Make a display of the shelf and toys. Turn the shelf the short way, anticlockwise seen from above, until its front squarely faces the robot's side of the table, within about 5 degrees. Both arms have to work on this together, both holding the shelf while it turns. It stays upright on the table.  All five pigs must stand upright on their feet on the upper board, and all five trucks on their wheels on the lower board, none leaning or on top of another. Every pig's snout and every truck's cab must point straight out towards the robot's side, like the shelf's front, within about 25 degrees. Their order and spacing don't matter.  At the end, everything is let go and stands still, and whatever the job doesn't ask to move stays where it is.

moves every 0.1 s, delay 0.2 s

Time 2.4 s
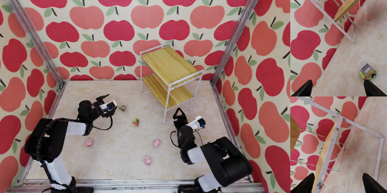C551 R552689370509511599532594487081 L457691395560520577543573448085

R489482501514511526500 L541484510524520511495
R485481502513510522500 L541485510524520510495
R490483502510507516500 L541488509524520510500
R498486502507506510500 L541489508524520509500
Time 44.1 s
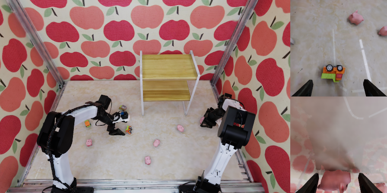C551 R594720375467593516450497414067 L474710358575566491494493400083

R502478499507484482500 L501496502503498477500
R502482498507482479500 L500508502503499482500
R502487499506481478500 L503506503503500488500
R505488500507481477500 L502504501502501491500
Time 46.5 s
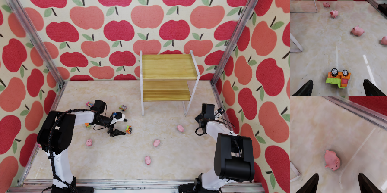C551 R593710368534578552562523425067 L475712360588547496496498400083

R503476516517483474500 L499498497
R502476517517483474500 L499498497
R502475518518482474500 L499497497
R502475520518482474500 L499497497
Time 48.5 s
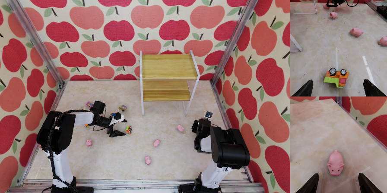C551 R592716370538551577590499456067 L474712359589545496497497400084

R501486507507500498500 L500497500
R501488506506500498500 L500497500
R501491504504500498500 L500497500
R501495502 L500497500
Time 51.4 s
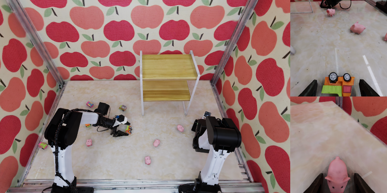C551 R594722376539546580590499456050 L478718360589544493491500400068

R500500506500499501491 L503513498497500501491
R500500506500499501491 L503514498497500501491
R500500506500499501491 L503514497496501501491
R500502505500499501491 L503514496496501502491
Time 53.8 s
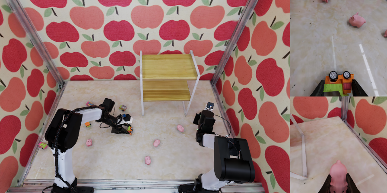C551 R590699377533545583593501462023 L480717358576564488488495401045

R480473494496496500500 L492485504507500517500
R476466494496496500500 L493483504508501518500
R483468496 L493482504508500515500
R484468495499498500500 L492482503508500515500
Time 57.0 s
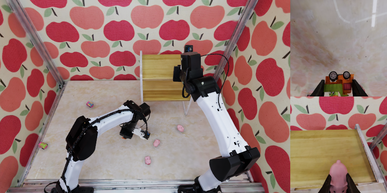C551 R547626392505548588600500495023 L475709348473596504473496404045

R497490526505495501500 L486510504505498508500
R498491524504496501500 L487513503504499507500
R497491516504497501500 L489510504504499506500
R497489513505498501500 L491505505504500505500
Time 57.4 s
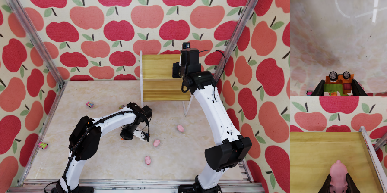C551 R546629401502549587600500498023 L474712347467594505474496403045

R498489511505498500500 L492501506504500505500
R499488512505499500500 L491500505504500505500
R500489513505499500500 L490500504504500505500
R499490512504499500500 L490499504504500506500
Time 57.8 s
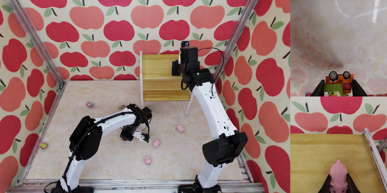C551 R546630405500549587600500500023 L474714347467594505474496403045

R499490511504499501500 L489499503503500506500
R499490511504500501500 L490498504503500506500
R500491507504500500500 L490498504503500505500
R500491504504500500500 L490498504503500505500
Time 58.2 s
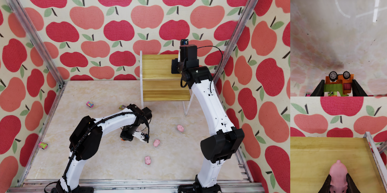C551 R545630408500549587600500500023 L474714347467594505474496403045

R500490502504500500500 L490498504503500505500
R501490502504500500500 L490498504503500505500
R501490502504500500500 L490498503503500505500
R501490502504500500500 L491498503503500505500
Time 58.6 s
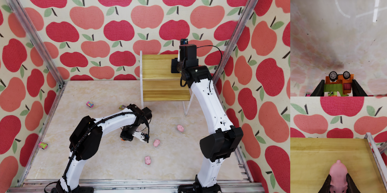C551 R545630409500549587600500500023 L474714347467594506474497403045

R500490502504500500500 L492498502502499504500
R500490502504500501500 L494498502502499503500
R500491502503500501500 L495498501502499503500
R500492501 L495498501501499503500
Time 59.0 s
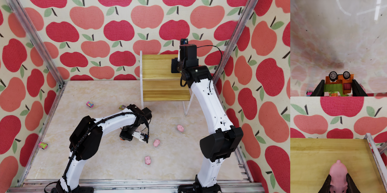C551 R545630409500548588600500500023 L473714348465593507474497403045

R500492501 L495498501
R500493501 L495498500
R500493501 L495498500
R500493501 L495498500
R500493501 L495498500
R500493501 L495498500
R500493501 L496499500
R500494501 L497499500
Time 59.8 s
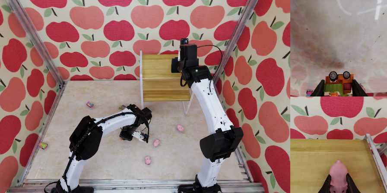C551 R545629409500548588600500500023 L472714348464593507474498403045

R500496500 L498499500
R500498500
hold
hold
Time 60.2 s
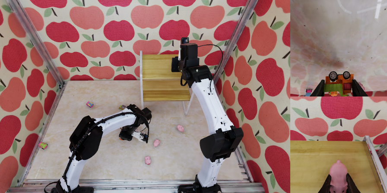C551 R546628409500546589600500500023 L471714348463592507475498403045

hold
R499508508 L500509501
R498516517 L500518501
R498524522 L500523501
R497533524 L500524501
R498533519 L502516503
R498529515 L503509504502500498500
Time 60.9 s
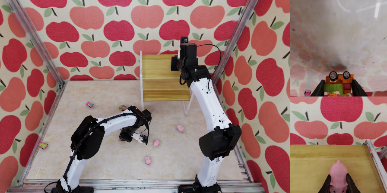C551 R545629413500544590600501500023 L471718347461592506475496403045

R499519509 L503509503502500497526
R499513505 L503509502501500497526
R499511502 L503507502501500498516
R499513501 L504504502
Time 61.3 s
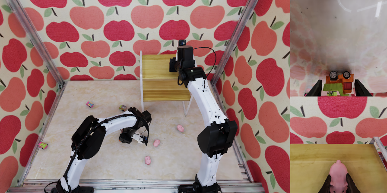C551 R545635418500544590600501500023 L470720347461592507475497403070

R499514501497500499500 L503503502
R500514501497500499500 L503503502
R499514500497500499530 L503503502
R499514500497500499530 L503503501
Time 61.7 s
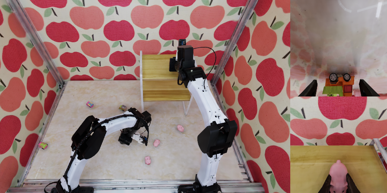C551 R545634418500543590600501500023 L471720348461592508475497403070

R499514500497499499519 L503503502
R499514500496499499500 L502503501
R499514500496499499500 L502503501
R500514500496500498500 L502502501
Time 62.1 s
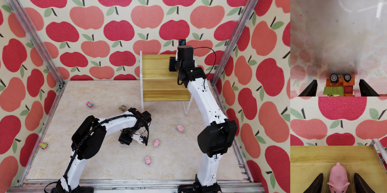C551 R545634418500543590600501500052 L471720348461592508475498403070

R500514500496500498500 L501502500
R500514500496500498500 L504488500
R499514499497500499500 L506473499
R499514499497500499500 L507468499
R499507488497499499500 L498462496500496499500
R499498477497499499500 L487459492499493499500
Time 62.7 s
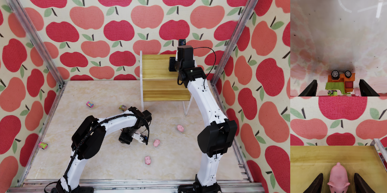C551 R545635418500543590600501500052 L472718349462592508475498403070

R499490468497499499500 L480454490499491499500
R499483456499502499500 L473456492501491497506
R499484447499505499500 L465463493501490496506
R499492443497508499500 L458473491501490496500
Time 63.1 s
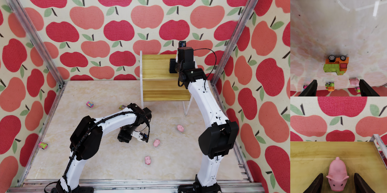C551 R545635415500544590600501500052 L469710347459591505479496402071

R499499456496508499500 L466483490499492498500
R503506458495510499505 L468488491500493497500
R506512456495511499505 L468490493500493497500
R506515448494512499500 L461490492501492496500
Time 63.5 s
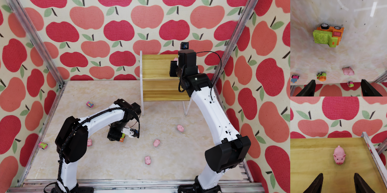C551 R544627401503541591600502496053 L457703345459591502489497401075

R506509456496511499500 L471489497502493495500
R508512458497512499505 L471490498503494495507
R510523458496513498505 L470492497503495496507
R509534454495514498500 L463493495502494496500
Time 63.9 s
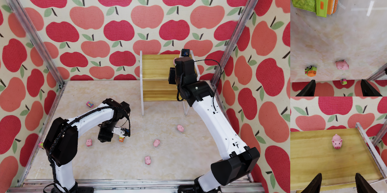C551 R544627389509542590599502489057 L445702343458591497499496400077

R509527463496511498500 L471492498502496496500
R512530470497512498505 L474494500503497496500
R513537475498513498505 L475499499503497497500
R512548476498514498500 L470502497503497497500
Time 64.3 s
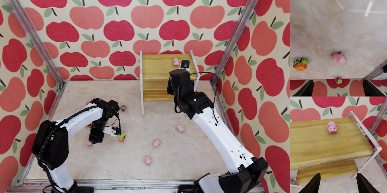C551 R544634378517544588598502480063 L433701341460591493508496400081

R508537481499511498500 L476500499503497497500
R510532485501512499505 L487504502504500498500
R511531487503513500505 L496510504504502498500
R511540485502514499500 L499516503504502498500
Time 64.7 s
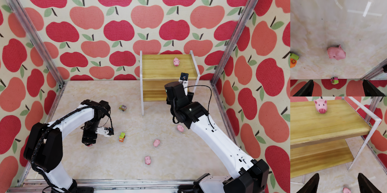C551 R546648373526547584596499471067 L424703339461592490514495401081

R509534487501511499500 L499513504504502498500
R510534487502511499505 L500507505504502498500
R510536487502512499505 L501502506504502498500
R511545485501513498500 L501499504503501498500
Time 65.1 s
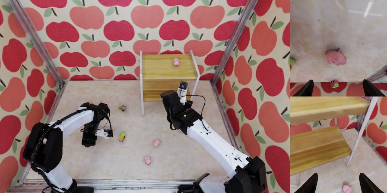C551 R547657370532547582593500464070 L424707339461592491513496401081

R509535487501511498500 L500499503
R510538487501512497505 L499499502
R510541486501512497505 L499499502
R511549484500513496500 L499499501
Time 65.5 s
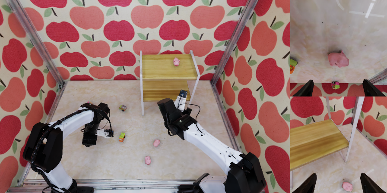C551 R548668368538546580590502456075 L424708340462592492513497401081

R511541486499511496500 L500498501
R511539486500512496500
R511539485501512496500
R512547482500513495500 L499498501
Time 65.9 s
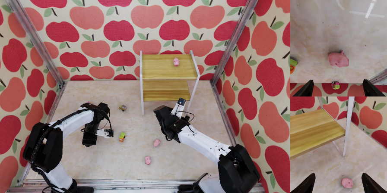C551 R549680366545547576585502448078 L424708340462592492513497401081

R513540482499511495500
R513536483500511495500
R513531484501510495500
R513534483500510494500
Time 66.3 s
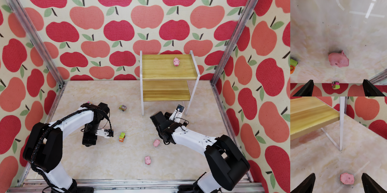C551 R550692364551548571580503440078 L424708340462592492512497401082

R513532482499509493500 L500498501
R513521484499507493500 L501498501
R512516486499505492500 L501498501
R512514486499503492500
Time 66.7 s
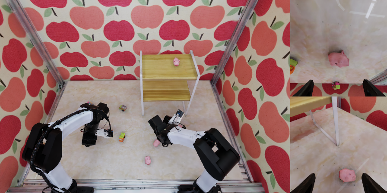C551 R550702363556548567575505434078 L424707340462592493512498401082

R512516486498503491500
R512516485497502491500
R512514486497502491500
R512513486497502490500
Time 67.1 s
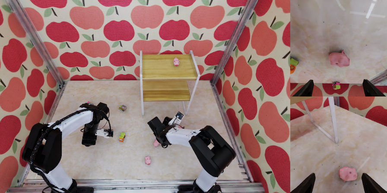C551 R550705363557548567574507433078 L424707340462592493512498401082

R512513486497502490500
R512512485496501490500
R512509485497501490500
R512506485497501490500
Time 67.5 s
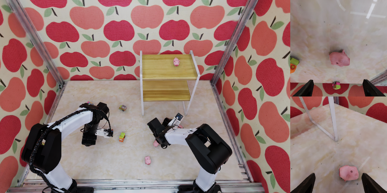C551 R550708363557548567573507432078 L424707340463593494512498401082

R512505485496501490500
R512505485496501490500
R513505485496501490500
R513505485496501490500
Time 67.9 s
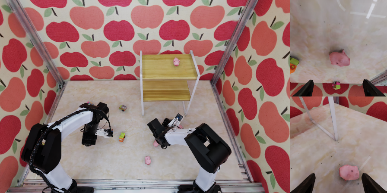C551 R550709363557548567573508432078 L424707340463593494512498401082

R513505484495501489500
R513505484495501489500
R513505484495501489500
R513505484495501489500
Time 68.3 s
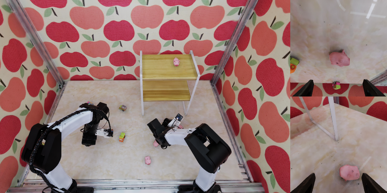C551 R550709364557548567573509432078 L424707340463593494512498401082

R513505484495501489500
R513505484495501489500
R512504486495501490500
R510503490496501493500
R506501494498501496500
R504500496499501497500
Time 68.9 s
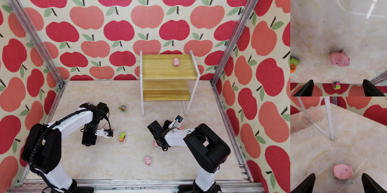C551 R552710361560546566573502432078 L424707340463593494512498401082

R503500497
R503501497
R502501497
R502500498
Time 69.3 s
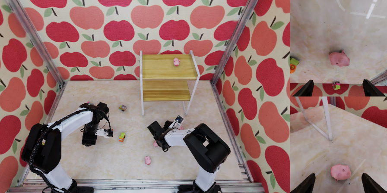C551 R553710360561545565573501431078 L424707340463593494512498401082

R502500498
R502500498
R502500498
R502500498
R502500498
R502500498
R502500498
R501500498
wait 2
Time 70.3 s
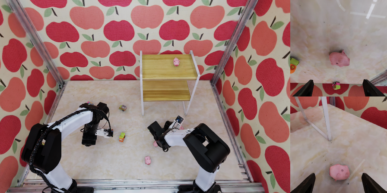C551 R553710360562544565573500431078 L424707340463593494512498401082

hold
hold
R504509504500500500495 L498512499500499501495
R508517508500500500495 L496524499500497500495
R511523510500500501491 L494532499500497500491
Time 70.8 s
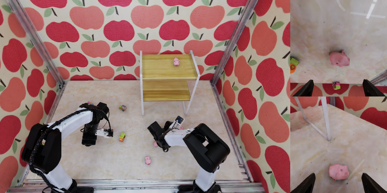C551 R553710360562544565573499431077 L424708340463593494512498401080

R511522513501500501492 L494534502500496500491
R507518515502499503494 L496533504500497500492
R503516516502498504500 L497531504
R500510513502498504500 L499522503
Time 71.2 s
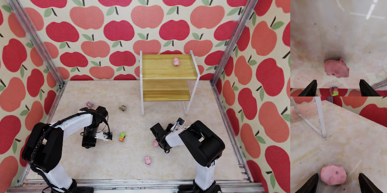C551 R558718361564544563572496430066 L422716338463593492514498401068

R497505511502498504500 L500514503
R495503508501498504495 L500508503500500501495
R496503506500498504495 L500507501499500501495
R497503505500498504491 L499507499498500501491
